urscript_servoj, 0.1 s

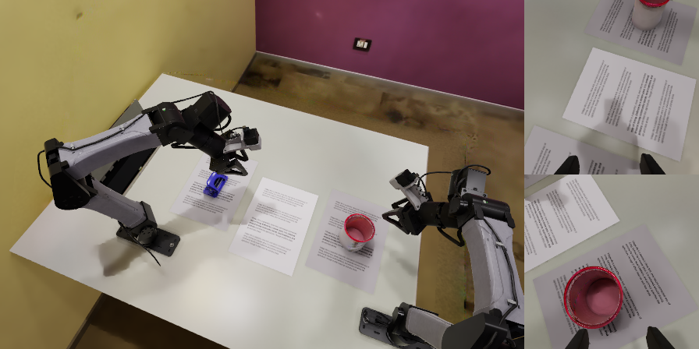R joints 3 70 64 -65 -36 -50, 245 -274 198, 23 61 -75, 88 -47 -11, 45. L joints -41 73 76 -56 20 23, 210 135 251, 21 -62 -76, -95 -32 0, 46. Camera -208 -71 916, 51 19 -84, 35 -94 1
servoj([0.0441, 1.2173, 1.1248, -1.1298, -0.6344, -0.8757]) # right
rq_move(130) # right
servoj([-0.7201, 1.2701, 1.3336, -0.9755, 0.3449, 0.4100]) # left
rq_move(128) # left

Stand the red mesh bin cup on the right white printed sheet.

servoj([0.0444, 1.2213, 1.1304, -1.1397, -0.6332, -0.8719]) # right
rq_move(127) # right
rq_move(127) # left
